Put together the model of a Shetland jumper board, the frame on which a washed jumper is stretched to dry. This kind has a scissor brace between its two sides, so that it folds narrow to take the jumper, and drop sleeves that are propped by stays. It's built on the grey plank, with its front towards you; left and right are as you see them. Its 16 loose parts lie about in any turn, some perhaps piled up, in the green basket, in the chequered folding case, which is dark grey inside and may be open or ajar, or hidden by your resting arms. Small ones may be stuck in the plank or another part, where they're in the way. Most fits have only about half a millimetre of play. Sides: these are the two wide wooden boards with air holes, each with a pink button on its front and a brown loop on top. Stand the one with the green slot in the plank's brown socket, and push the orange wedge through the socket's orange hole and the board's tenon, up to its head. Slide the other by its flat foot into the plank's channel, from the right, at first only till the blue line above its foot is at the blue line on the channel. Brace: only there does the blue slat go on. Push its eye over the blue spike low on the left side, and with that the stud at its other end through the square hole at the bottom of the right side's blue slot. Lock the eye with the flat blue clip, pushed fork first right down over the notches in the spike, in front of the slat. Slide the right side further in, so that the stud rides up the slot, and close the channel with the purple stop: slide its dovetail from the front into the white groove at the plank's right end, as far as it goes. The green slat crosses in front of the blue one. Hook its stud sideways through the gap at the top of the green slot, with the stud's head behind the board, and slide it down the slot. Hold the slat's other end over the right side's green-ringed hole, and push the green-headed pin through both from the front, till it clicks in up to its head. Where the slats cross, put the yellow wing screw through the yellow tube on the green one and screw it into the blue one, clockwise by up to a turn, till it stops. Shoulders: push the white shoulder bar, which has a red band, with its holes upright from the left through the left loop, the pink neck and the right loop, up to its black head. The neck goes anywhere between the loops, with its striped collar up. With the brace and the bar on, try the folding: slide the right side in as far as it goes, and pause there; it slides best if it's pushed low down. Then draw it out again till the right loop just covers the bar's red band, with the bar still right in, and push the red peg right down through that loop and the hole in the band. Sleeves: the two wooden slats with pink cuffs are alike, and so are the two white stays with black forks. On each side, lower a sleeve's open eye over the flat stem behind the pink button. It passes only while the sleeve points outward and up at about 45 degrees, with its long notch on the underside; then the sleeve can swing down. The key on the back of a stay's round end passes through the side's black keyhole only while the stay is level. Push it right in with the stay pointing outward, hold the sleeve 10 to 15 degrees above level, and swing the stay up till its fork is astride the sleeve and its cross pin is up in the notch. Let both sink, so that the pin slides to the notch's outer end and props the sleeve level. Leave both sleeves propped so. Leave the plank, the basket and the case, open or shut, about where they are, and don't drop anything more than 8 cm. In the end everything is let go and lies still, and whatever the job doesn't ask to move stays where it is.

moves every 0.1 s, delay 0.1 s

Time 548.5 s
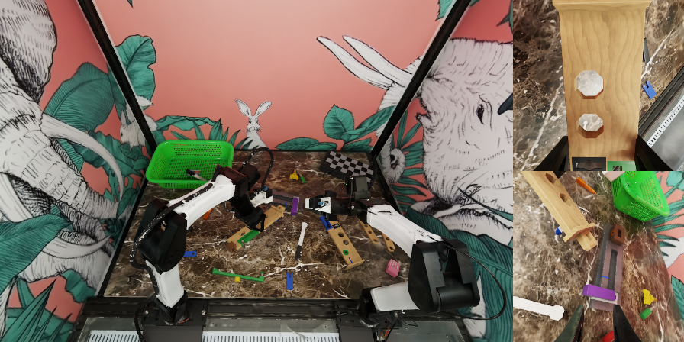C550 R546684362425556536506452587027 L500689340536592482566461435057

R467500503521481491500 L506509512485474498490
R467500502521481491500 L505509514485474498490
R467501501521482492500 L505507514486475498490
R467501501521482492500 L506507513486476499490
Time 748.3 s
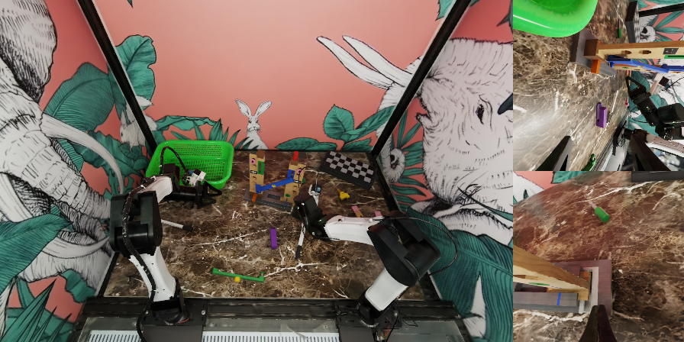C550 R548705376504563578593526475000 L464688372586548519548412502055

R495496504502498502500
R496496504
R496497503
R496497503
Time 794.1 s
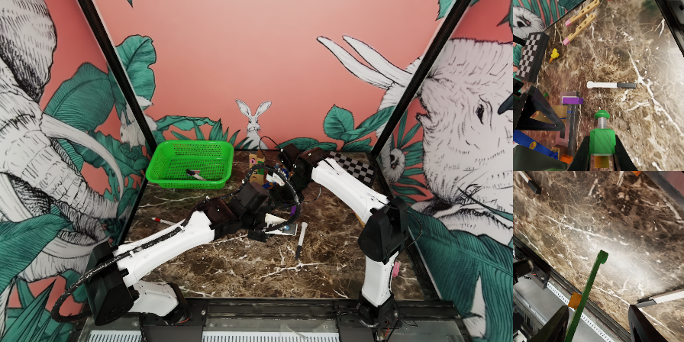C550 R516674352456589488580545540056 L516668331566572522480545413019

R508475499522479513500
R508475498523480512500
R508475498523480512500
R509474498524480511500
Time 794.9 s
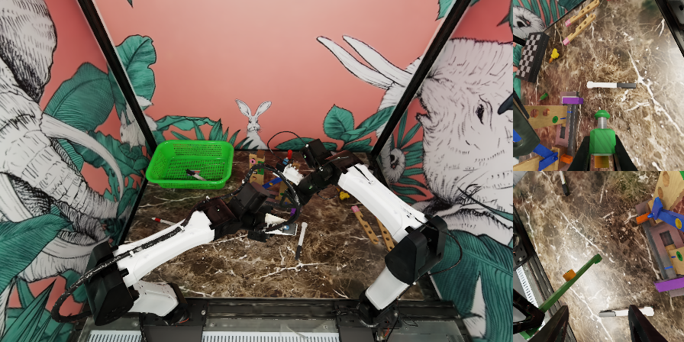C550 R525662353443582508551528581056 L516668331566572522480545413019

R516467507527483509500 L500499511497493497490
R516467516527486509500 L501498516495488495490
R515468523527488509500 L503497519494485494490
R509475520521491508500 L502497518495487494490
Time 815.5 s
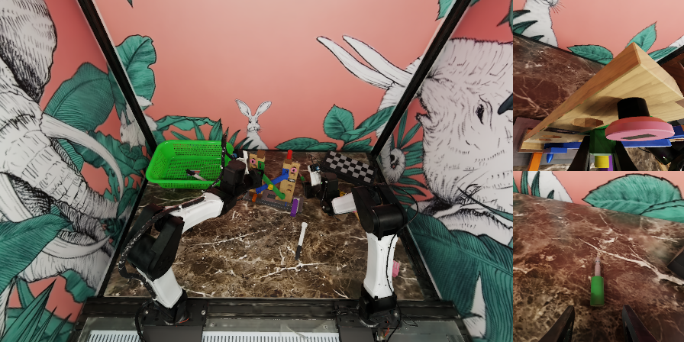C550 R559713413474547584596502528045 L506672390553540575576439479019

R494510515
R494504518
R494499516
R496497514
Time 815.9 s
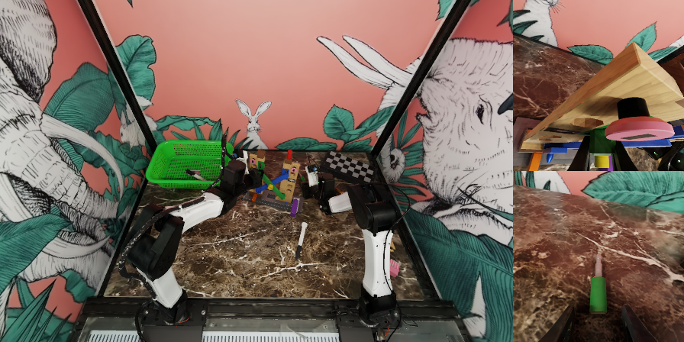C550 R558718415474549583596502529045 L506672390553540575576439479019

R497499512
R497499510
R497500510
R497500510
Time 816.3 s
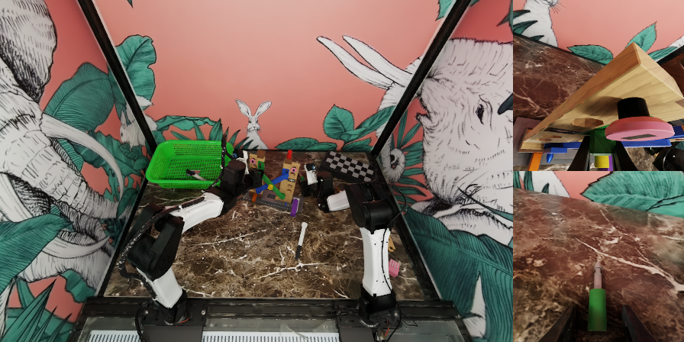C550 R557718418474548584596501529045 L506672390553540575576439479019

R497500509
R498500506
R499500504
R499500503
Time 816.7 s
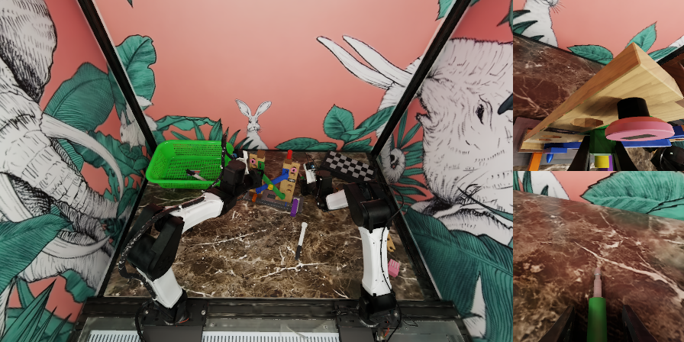C550 R557718420474547584596501529045 L506672390553540575576439479019

R499500503
R499500502
hold
hold
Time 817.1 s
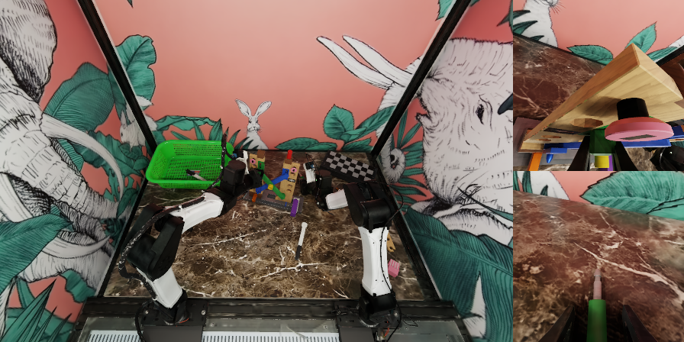C550 R556718421474547584596501528045 L506672390553540575576439479019

hold
R500500500499501500460
R500500500500501500460
R500500500500501500477
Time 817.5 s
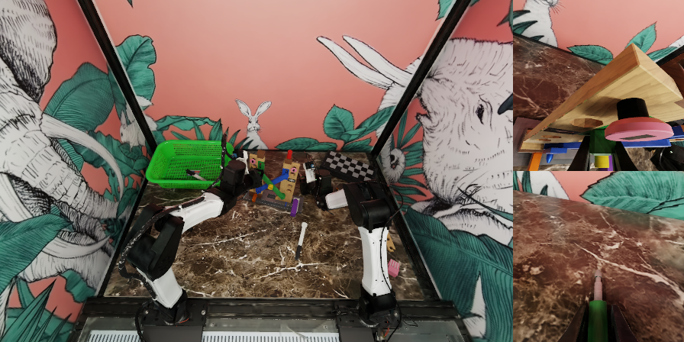C550 R556718421475548584596502528019 L506672390553540575576439479019

R501500500500500500486
R501500500500500500486
R501500500500500500486
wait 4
R500493500
R500486499
R500482494499503502490
R501478489498505503490
R501473479497509505490
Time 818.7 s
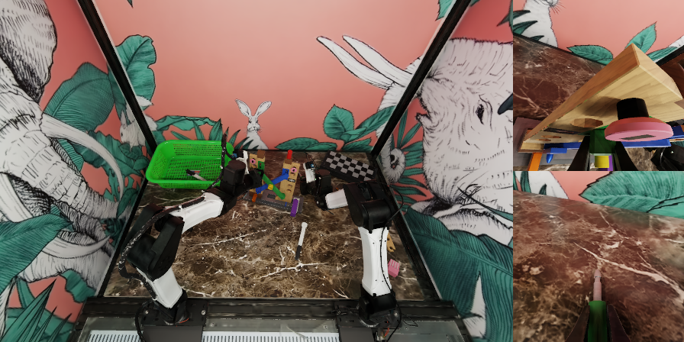C550 R556718420476549584596502527015 L506672390553540575576439479019

R500469473497512507490
R499466466498515509490
R501465463498518510490
R503471470499516508490
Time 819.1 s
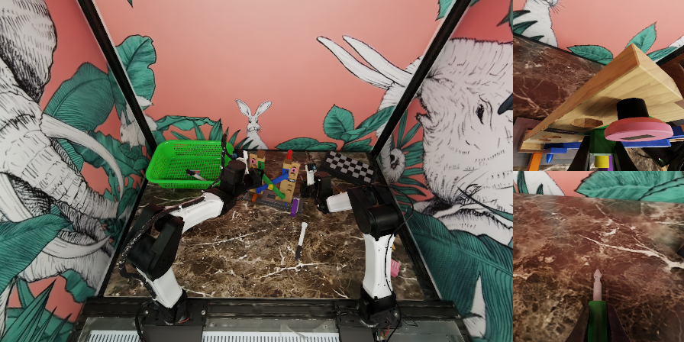C550 R556713409483554582599510514015 L506672390553540575576439479019

R505475469500518508490
R507478465500519509490
R508482463500518508490
R507479462502518508490
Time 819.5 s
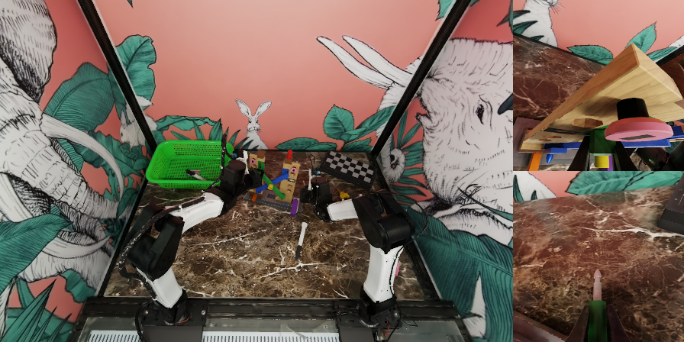C550 R556710399491556582599516500015 L506672390553540575576439479019

R507478463505520508490
R507480460505520508490
R503481459507519508490
R502481460509519507490
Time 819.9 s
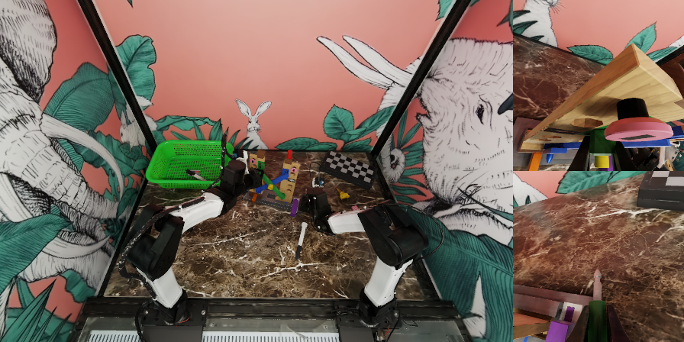C550 R555708386500556583597521486015 L506672390553540575576439479019

R501482463510517506490
R493481468512515506490
R487480472514513505490
R486479478514511505490
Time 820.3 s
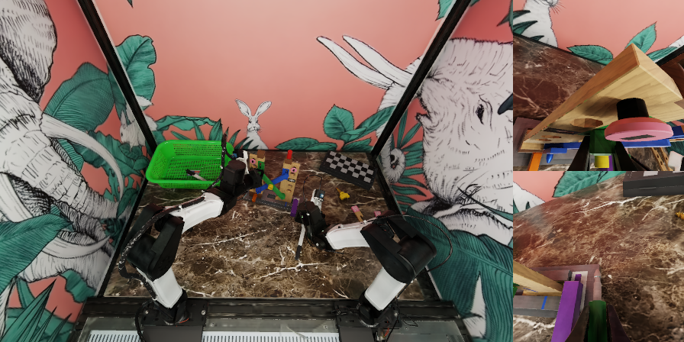C550 R550706373508551586594526476015 L506672390553540575576439479019

R481480481514508505490
R479482484513507505490
R473485484513505504490
R468490487510503505490
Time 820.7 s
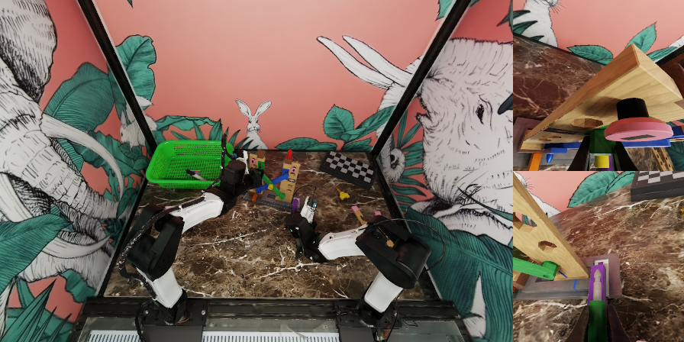C550 R540703366508542590593531478015 L506672390553540575576439479019

R467491493509503507490
R473488498508503508490
R477490503505503510490
R482493505502503511490
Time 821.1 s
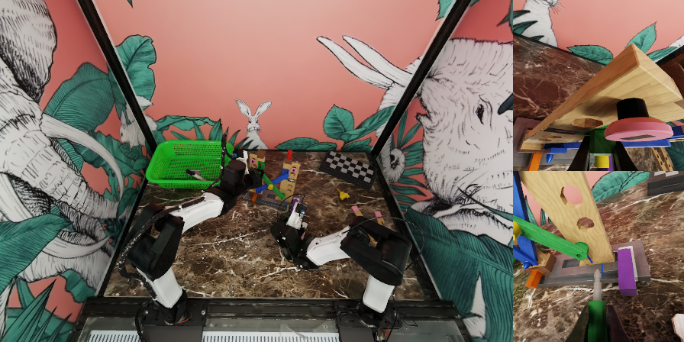C550 R530703364505538592591536481015 L506672390553540575576439479019

R484495507500503510490
R489498507498503509490
R492501507497502508490
R495503507496501507490
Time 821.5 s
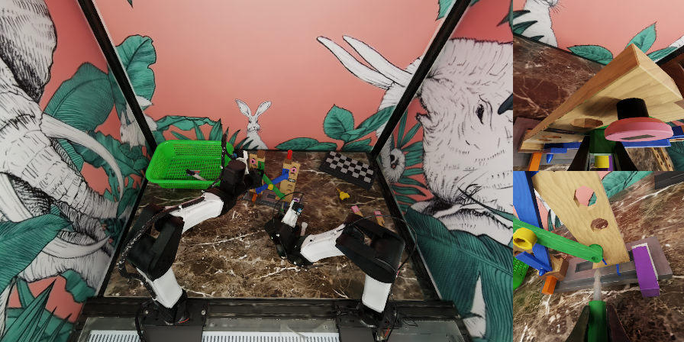C550 R525702366503538592587545478015 L506672390553540575576439479019

R497503507496501505490
R499502508496501505490
R501501510497501504490
R502501510497501504490
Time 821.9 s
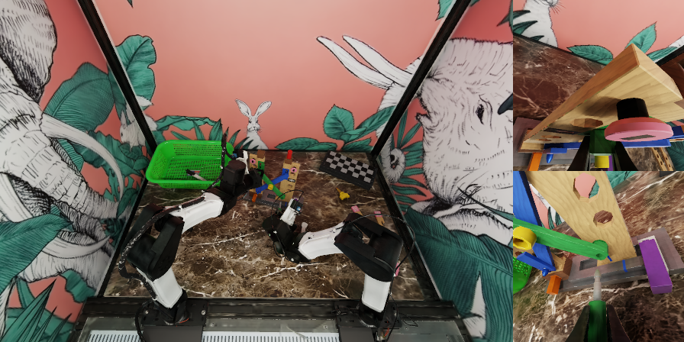C550 R523703368501541591584550476015 L506672390553540575576439479019

R502501509497501503490
R501500506498501502490
R500499504
R501500502
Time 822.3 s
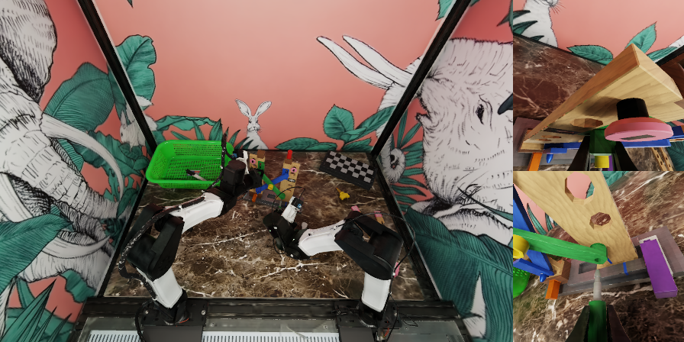C550 R523703370501543590582551474015 L506672390553540575576439479019

R501499502
R501499502
R501498502
R501498502
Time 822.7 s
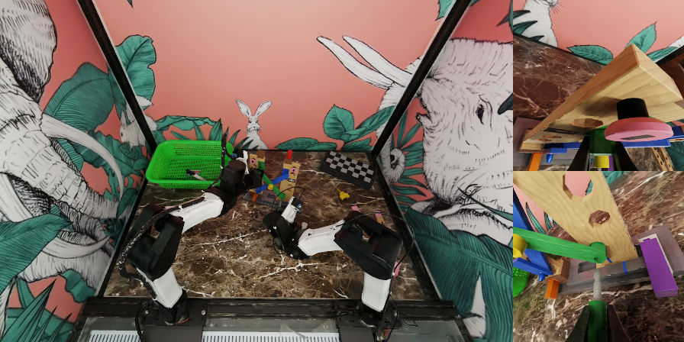C550 R523704370501544590582551474015 L506672390553540575576439479019

R501498502
R501498501
hold
hold
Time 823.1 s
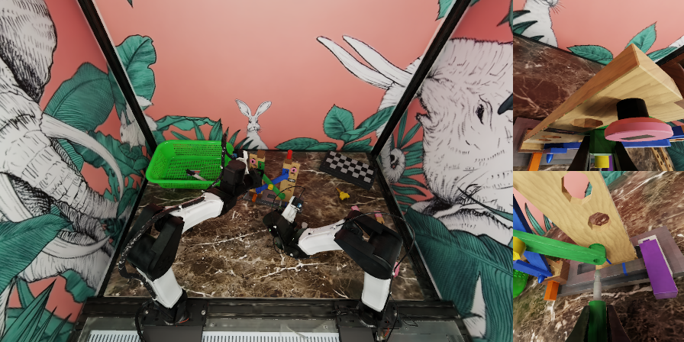C550 R524704370502544590582551474015 L506672390553540575576439479019

hold
R500499501
R501499502
R501498503
R501497504
R500497504
R500497504
R500498504
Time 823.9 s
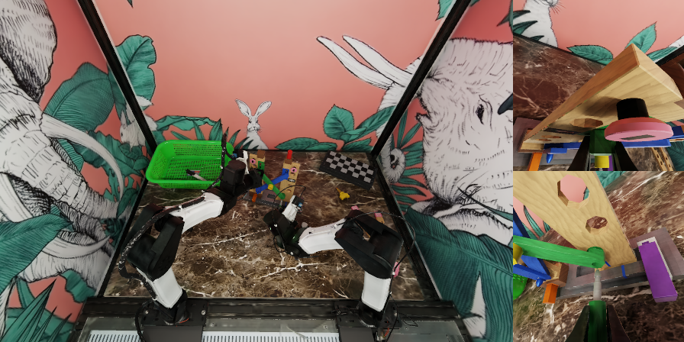C550 R524703371502544590582551473015 L506672390553540575576439479019

R500498504
R499498504
R498498503
R498499502
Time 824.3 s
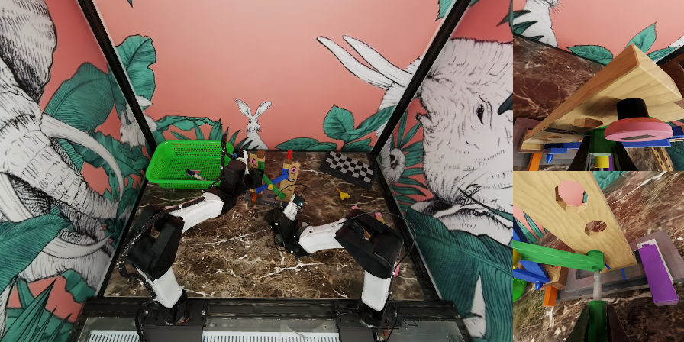C550 R525703372502544590581552473015 L506672390553540575576439479019

hold
hold
hold
R499500501501499499490
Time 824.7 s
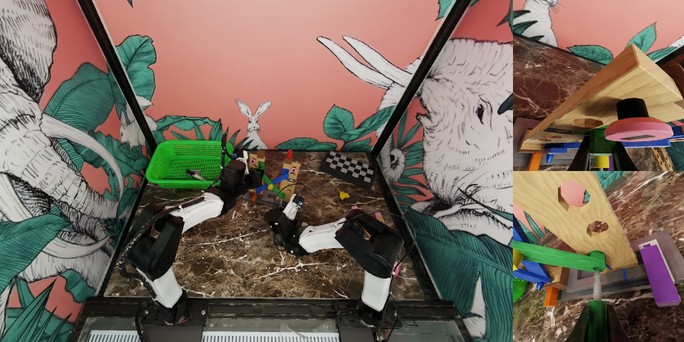C550 R524703372502544590581551473015 L506672390553540575576439479019

R500500502
R500501503
R501502503
R501502503
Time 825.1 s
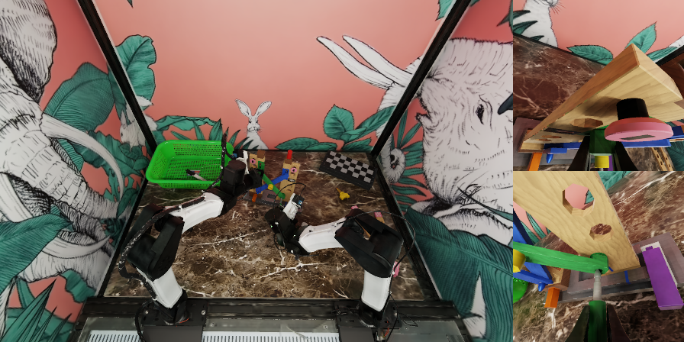C550 R524703373501543590582551474015 L506672390553540575576439479019

R500501502
R500500504
R501500505
R501500507
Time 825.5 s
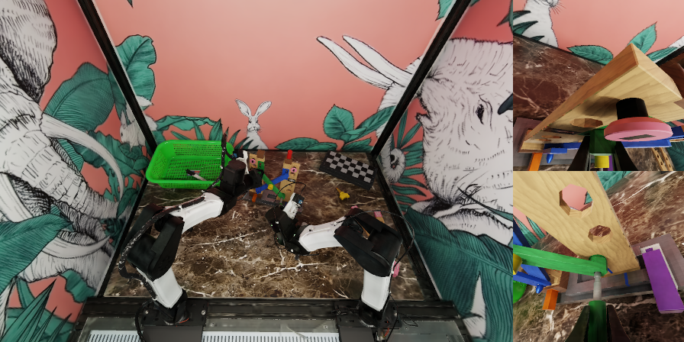C550 R525703374501543590582551474015 L506672390553540575576439479019

R502501507
R501501505
R500501502
hold
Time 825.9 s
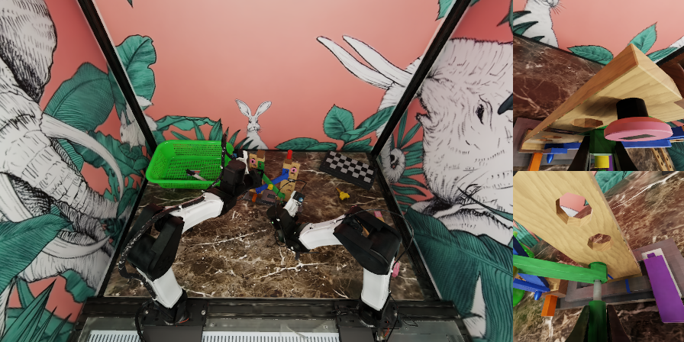C550 R525703376501543590582551474015 L506672390552540575576439479019

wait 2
L500501500501499500514
L500500500501499500513
L500501500500500500512
hold
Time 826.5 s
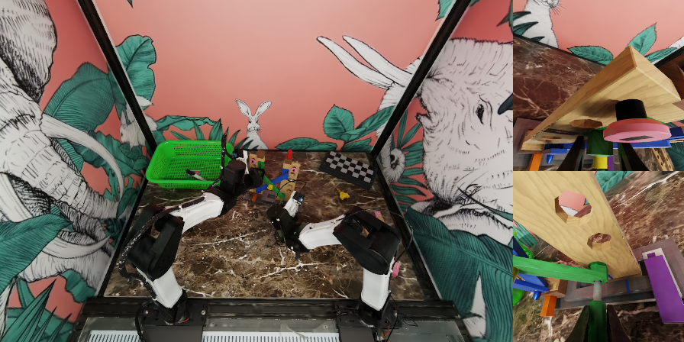C550 R525703376501544590582551474015 L506672390552540575576439479031

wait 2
R500499503 L497500497
R501500506 L493498495
R501500508 L490496490
R501500508 L488494486
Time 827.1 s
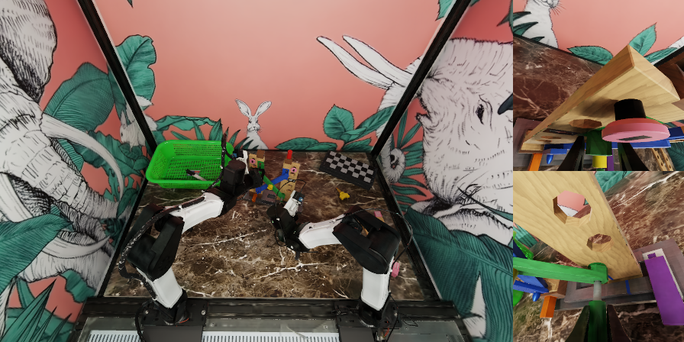C550 R525703377501544590582551474015 L506672390552540575576439479031

R500499506 L490492485
R500499504 L490491486
R500500503 L490495487
R500500502 L490500487
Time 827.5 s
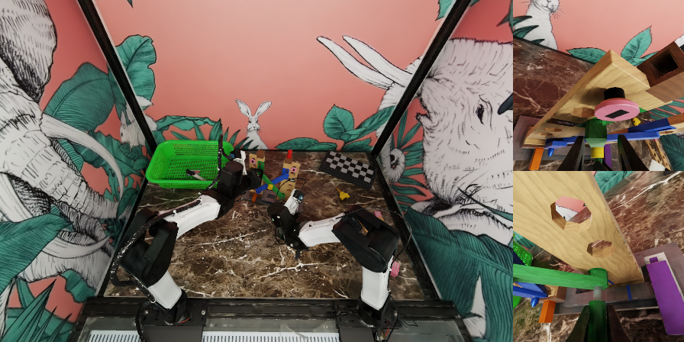C550 R526703378502544590582551474015 L504669387553538576576439478031

L490501488
L490500488
L490500488
L491500489
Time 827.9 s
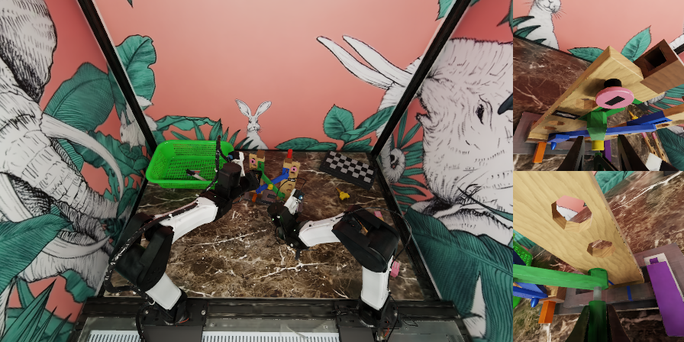C550 R526703378502544590582551474015 L503668385553538576576439478031

L492501491
L493502492
L494503493
L494503493
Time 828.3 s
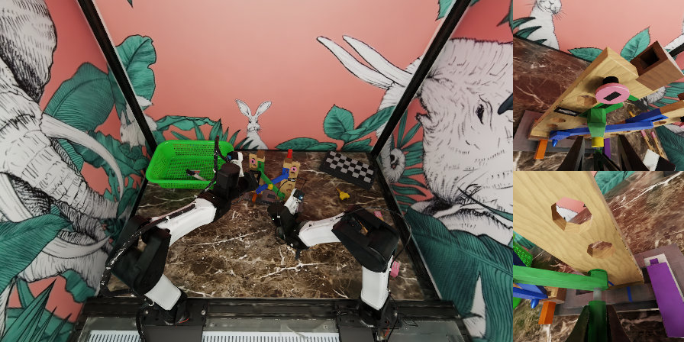C550 R526703379502543590582551474015 L502668384553538576576439478031

L494503494
L494502494
L496501495
L498501497
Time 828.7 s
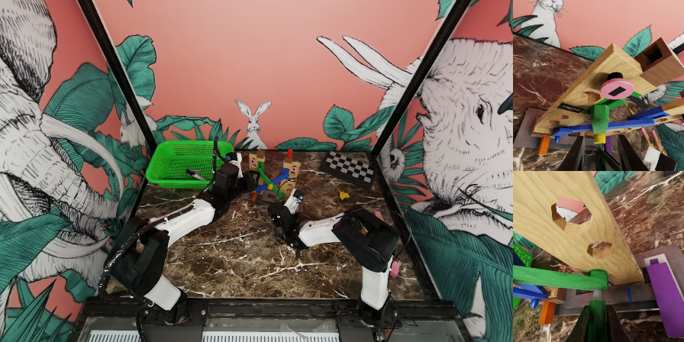C550 R526703379502543590582551474015 L501668383553539575576439479031

L500502498
L500503499
hold
hold
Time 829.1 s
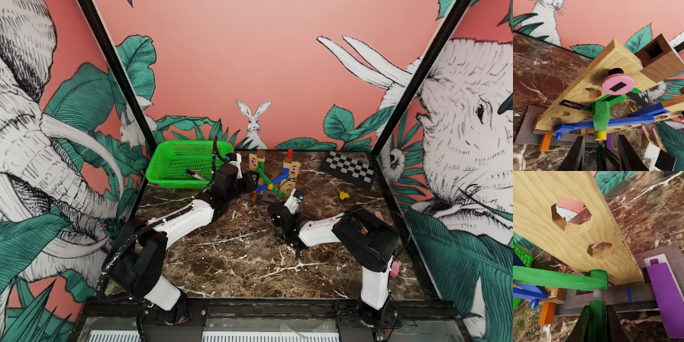C550 R526703379502543590582551474015 L500668383553540575576439479031

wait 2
R501499503
R501499505498500501490
R502499507
R501500504
R500501501
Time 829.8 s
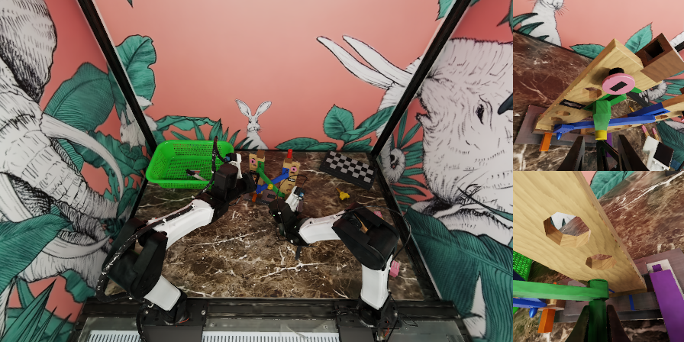C550 R526703381501544590581552473015 L500668383553540575576439479031

R500500500
R500500501
R501500502
R501500502
R501500502
R501500502
R501500502
R501500502
R501500502
R501500502
R501500502
R501500502
R501500502
R501500502
R501500502
R501500502
R501500502500500500514
R501500502500500500513
